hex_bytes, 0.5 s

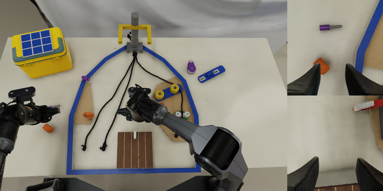R 21 764 261, 5 99 13, 99 -3 -11, 46. L -343 706 246, -8 93 35, 97 0 23, 30. Camera 857, 4 90 42, 100 -5 0

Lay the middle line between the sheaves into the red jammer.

6194DB7778B99008D7888800800800800800800B1F
